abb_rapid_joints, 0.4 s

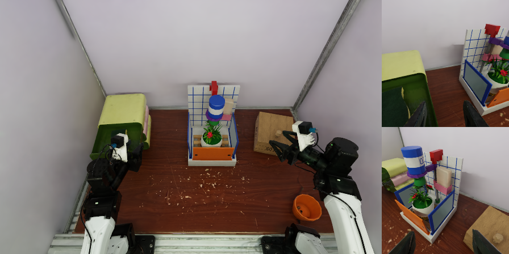R joints -15 49 43 -9 -49 -12, 300 -252 307, 79 57 -22, 58 -81 -1, 68. L joints 6 34 28 0 21 1, 287 272 285, 96 -27 -12, -27 -96 1, 45. Camera -117 54 883, 63 2 -78, 1 -100 -1
T_ROB_R: MoveAbsJ [-15.3,48.9,43.2,-9.3,-49.3,-12.4], vmax, fine, tool0;
T_ROB_R: g_MoveTo 67.6;
T_ROB_L: MoveAbsJ [6.3,33.8,28.0,0.0,21.2,1.3], vmax, fine, tool0;
T_ROB_L: g_MoveTo 45.2;

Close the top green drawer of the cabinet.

T_ROB_L: MoveAbsJ [20.6,21.1,21.6,-10.9,22.8,4.2], vmax, fine, tool0;
T_ROB_L: g_MoveTo 44.6;
